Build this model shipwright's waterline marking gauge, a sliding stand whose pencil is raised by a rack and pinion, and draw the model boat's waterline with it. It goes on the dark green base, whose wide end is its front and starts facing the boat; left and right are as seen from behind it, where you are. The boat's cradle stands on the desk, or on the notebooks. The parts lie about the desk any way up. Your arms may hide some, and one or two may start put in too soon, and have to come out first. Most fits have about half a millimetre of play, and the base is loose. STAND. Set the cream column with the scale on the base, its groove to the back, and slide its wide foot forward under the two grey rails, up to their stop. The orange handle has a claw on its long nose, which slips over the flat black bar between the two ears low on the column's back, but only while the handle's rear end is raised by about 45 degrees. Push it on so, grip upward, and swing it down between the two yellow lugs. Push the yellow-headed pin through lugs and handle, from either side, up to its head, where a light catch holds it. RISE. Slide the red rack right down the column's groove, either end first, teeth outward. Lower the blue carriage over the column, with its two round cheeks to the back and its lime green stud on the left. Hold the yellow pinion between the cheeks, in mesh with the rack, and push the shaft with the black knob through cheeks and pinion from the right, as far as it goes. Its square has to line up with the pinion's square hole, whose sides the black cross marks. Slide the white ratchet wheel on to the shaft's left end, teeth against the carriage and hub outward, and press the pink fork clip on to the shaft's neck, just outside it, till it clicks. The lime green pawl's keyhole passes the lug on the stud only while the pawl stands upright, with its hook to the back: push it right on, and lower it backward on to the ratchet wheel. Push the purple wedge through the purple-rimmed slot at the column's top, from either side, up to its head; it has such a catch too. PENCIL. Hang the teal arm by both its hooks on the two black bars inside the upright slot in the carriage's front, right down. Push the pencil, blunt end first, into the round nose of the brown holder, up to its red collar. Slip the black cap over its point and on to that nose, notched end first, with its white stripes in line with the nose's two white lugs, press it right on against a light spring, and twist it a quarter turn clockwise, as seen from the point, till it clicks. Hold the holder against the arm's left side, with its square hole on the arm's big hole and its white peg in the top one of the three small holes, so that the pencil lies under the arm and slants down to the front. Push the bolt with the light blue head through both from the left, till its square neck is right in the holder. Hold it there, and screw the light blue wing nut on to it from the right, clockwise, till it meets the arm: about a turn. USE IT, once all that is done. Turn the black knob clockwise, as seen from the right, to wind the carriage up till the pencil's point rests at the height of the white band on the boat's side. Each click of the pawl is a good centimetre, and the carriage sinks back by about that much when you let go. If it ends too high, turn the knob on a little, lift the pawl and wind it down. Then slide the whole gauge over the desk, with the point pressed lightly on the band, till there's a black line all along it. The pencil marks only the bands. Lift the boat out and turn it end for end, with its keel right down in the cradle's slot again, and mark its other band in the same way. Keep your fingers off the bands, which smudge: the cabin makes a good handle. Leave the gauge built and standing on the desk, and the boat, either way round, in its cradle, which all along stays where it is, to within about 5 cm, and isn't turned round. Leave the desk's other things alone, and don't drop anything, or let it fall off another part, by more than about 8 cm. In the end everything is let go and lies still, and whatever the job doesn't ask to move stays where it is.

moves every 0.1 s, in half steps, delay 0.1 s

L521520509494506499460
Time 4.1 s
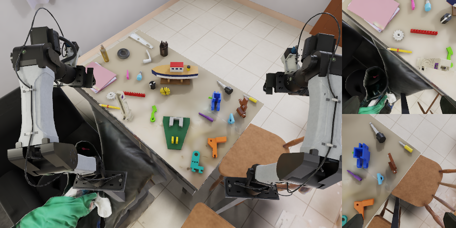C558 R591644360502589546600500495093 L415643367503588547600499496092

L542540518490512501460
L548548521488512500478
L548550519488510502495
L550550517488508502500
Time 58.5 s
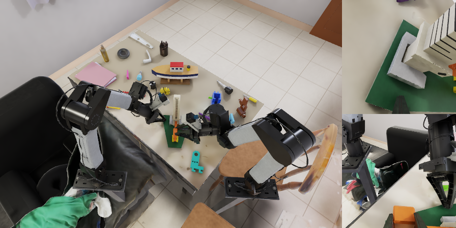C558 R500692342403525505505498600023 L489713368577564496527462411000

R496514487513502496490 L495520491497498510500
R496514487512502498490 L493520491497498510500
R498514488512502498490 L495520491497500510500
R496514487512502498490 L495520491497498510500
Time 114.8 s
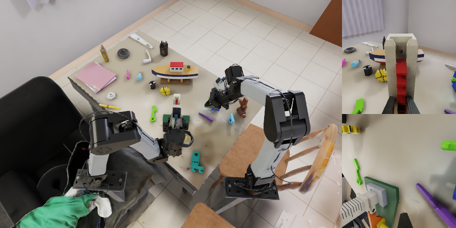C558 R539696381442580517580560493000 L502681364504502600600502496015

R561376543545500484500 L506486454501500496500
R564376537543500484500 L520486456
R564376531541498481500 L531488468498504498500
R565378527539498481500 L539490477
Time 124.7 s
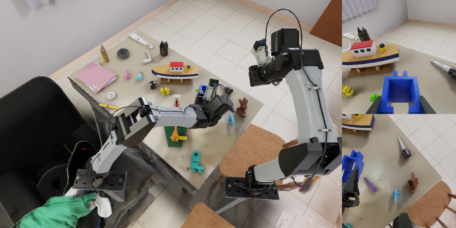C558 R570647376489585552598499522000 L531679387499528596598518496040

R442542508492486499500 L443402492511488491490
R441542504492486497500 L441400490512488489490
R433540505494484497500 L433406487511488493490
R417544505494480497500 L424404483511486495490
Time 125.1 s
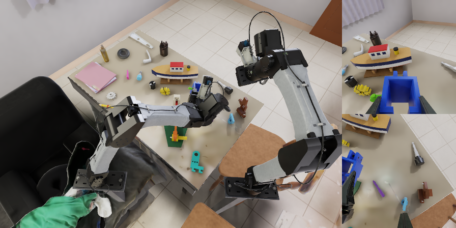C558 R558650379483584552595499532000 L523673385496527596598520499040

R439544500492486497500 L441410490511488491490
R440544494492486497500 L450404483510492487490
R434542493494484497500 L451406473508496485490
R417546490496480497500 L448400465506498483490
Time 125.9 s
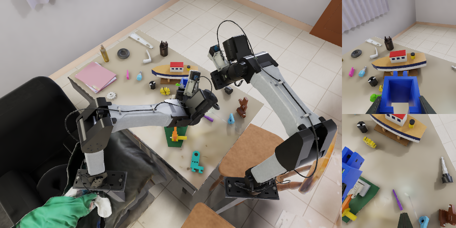C558 R536656381472582549586499550000 L510658377496527596598519499040

R428570482485490506500 L457402450503506466490
R435582485478496513500 L453412449503506464490
R456570484478500511500 L465436459502504472490
R464578485471504518500 L484468470501506476490
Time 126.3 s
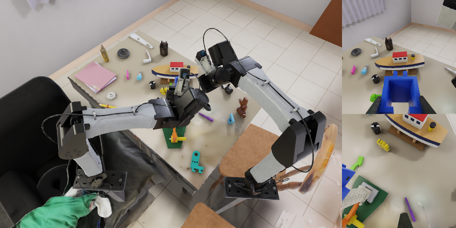C558 R526664381467583545584505553000 L504648369502528596600508495040

R465582489468508526500 L492498483501504480490
R466596485461512533500 L494500487500502484490
R470604480455514534500 L497480490502502486490
R477598477453516536500 L499476492502502486490
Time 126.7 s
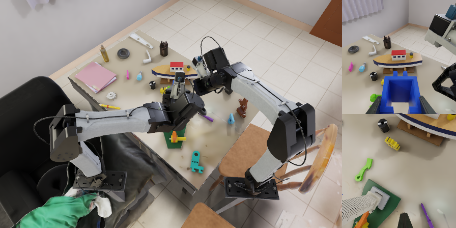C558 R521675382456582537585524548000 L503651368504528596600505495040

R477592475453516536500 L499478492502502488490
R478588469451514536500 L499478492502502488490
R479586465451514536500 L499478492502502488490
R481582459449514535500 L499478494501502490490
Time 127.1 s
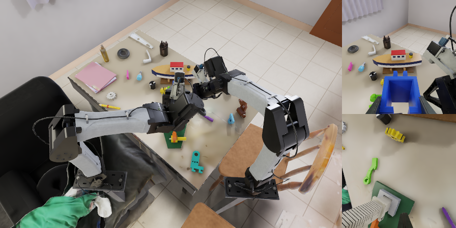C558 R518687382444579526581547534000 L503651368505528596600504494040

R486580456449514535500 L498478498501500492490
R488574452449514535500 L498482500501500494490
R491570450447514533500 L500486500
R493566449449512531500 L500490500
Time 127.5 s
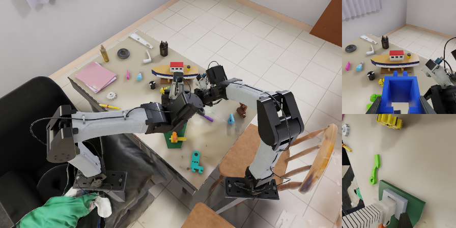C558 R516697379432572516574566516000 L503649367506528596600501493040

R493564451451510530500 L500490500
R496564455461506521500 L500490500
R498562459470502516500 L502490500
R499546465479500509500 L502490500
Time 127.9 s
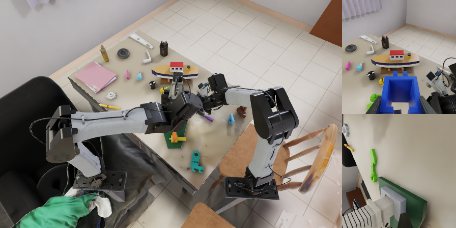C558 R515706377425565509566575502000 L502649367506528596600501494040

R500538468483500506500 L502490500
R500536474487500504500 L502494500
R502538474488500502500
R504542472486498500500
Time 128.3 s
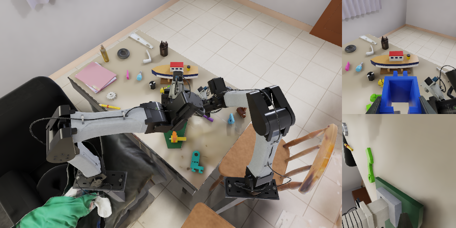C558 R515709376423564508564577500000 L503648367506527596600500493040

R506538471486500498500
R508534473488500496500
R508528473488500496500
R510532473489500494500
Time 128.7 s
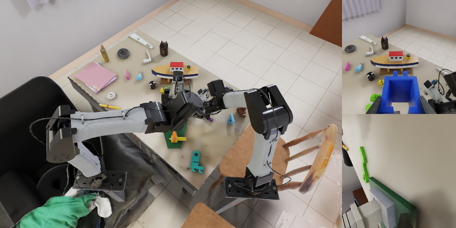C558 R515712375424564507564577498000 L503648367506527596600500493040

R512536471487500492500
R514538470487502492500
R512534471487502492500
R512528473489500494500
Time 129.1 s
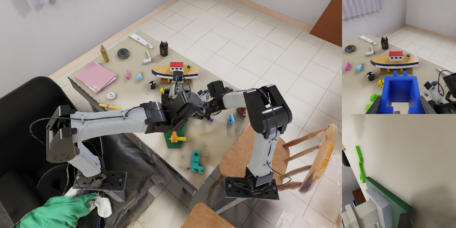C558 R516714374425565506565576496000 L503648367506527596600500493040

R509524477491500495500
R507524477490500497500
R507524477490500497500
R507524477490500497500
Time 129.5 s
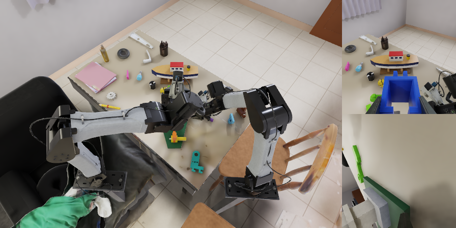C558 R516714374425566505566575496000 L503648367506527596600500493040

R507520481492500497500
R504516484494500497500
R501510490
R501504494
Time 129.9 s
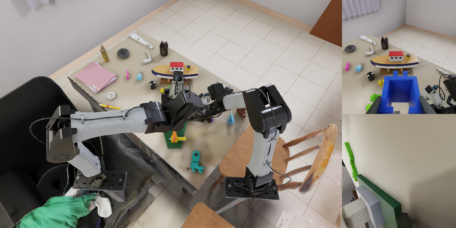C558 R517716372425567504566575493000 L503648367506527596600500493040

R501504494
R501504494
R501504496
R503504496
R503504496
R503504496
R503504496
R503504496
R502502498
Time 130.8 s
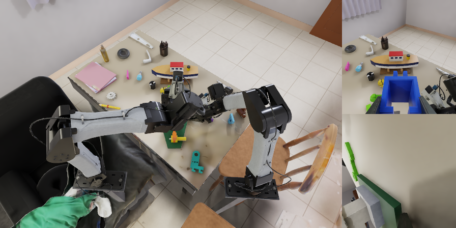C558 R517716372425566504566575494000 L503648367506527596600500493040

hold
hold
L494500497500496500490
L489500492502492500490
L489500492502492500490
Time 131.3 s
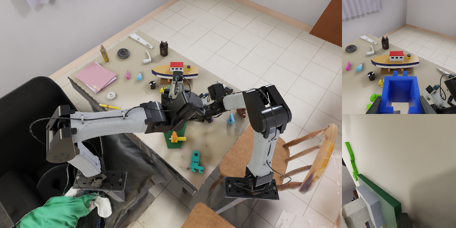C558 R517716372425566504566575493000 L502648366505528596600501495040

L487500492502490498490
L485502494502488498490
L489502494502488498490
L494502497503492496490
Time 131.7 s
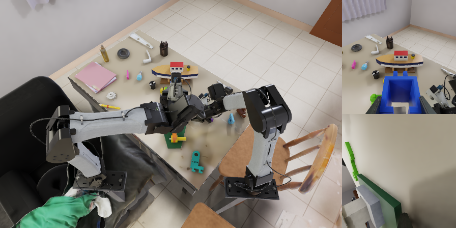C558 R517716372425566504566575493000 L500647365500527596600501499040

L500504500502494498490
L502510502
L502512502
L504514503
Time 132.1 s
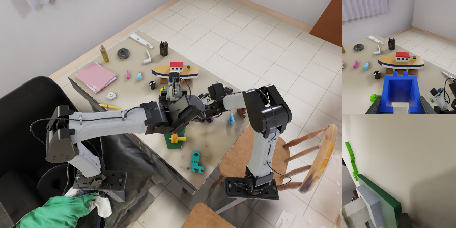C558 R517716372425566504566575493000 L499646365499526597600498501040

L504514503
L502510500
L500504500
hold
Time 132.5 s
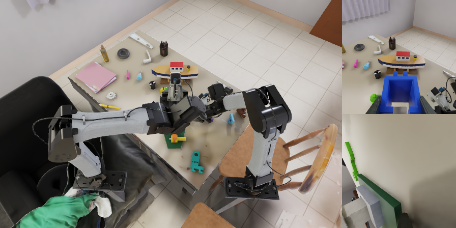C558 R517716372425566504566575493000 L500648365498526597600500502040

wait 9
L500508500
L500514500
L500518500
L500518500
L498520500
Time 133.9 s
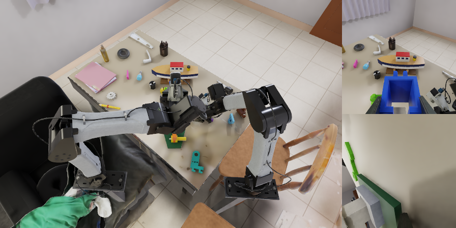C558 R517716372425566504566575493000 L500648365498525597600499502040

L496520499
L496520499
L496520499
L496520499
L496514499
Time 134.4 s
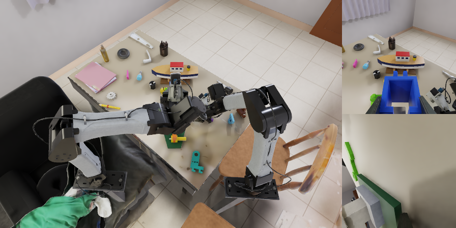C558 R517716372425566504566575493000 L500649365498526597600500502040

L498508500
hold
hold
hold
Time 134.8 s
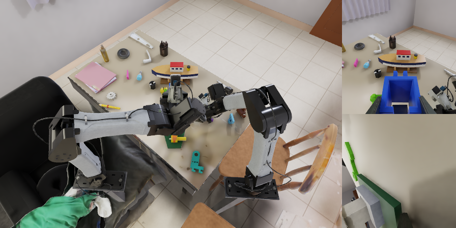C558 R517716372425566504566575493000 L500650365498526597600500502040

hold
L500502500
L500504500
L500506500
L500506500
L500508500
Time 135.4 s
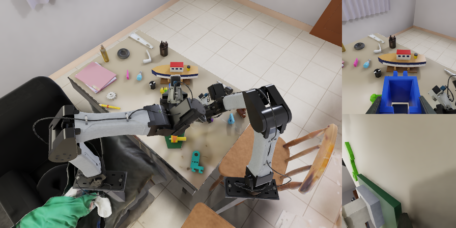C558 R517716372425566504566575493000 L500651365498526597600500502040

L500510500
L500512500
L500512500
L500512500
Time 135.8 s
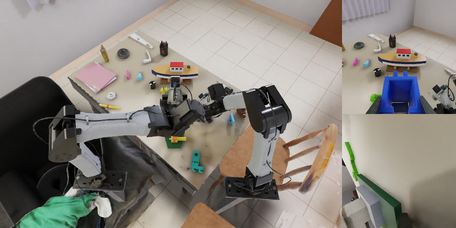C558 R517716372425566504566575493000 L499652365498526597600500502040

L502514500
L502510500
L502506500
hold
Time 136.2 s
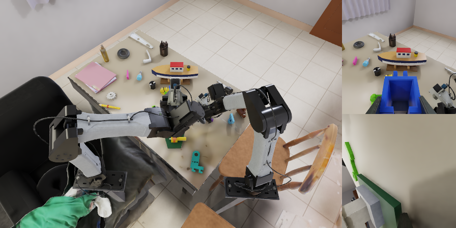C558 R517716372425566504566575493000 L499654365498526597600500502040

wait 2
L502530500500502502509
L502558498
L500578498497502506500
L502582498495502507500
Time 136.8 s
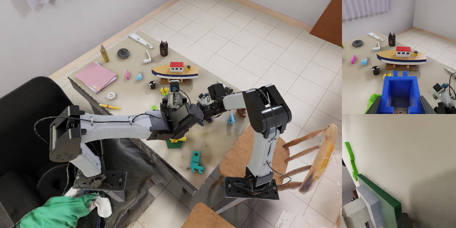C558 R517716372425566504566575493000 L499660365498524597600499502040

L502584498495504505500
L502578498
L500576498
L502570498
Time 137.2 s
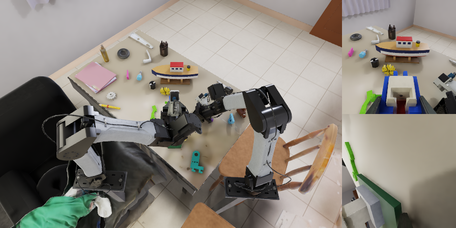C558 R517716372425566504566575493000 L499673365498525597600499502040

L502554498497502506500
L502544498
L502536498
L500534498
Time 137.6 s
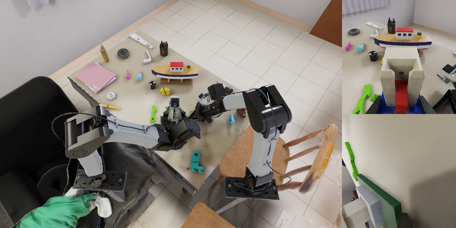C558 R517716372425566504566575493000 L499681365498525597600501502040

L500530498
L500526498
L500520498
L500518498
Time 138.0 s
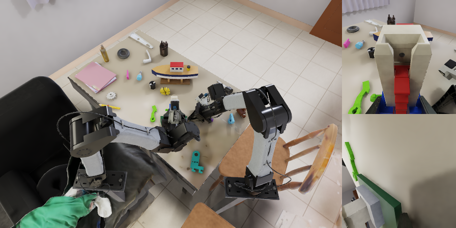C558 R517716372425566504566575493000 L500685365498526597600501502040

L500520498
L500522500
L500520498
L500512498
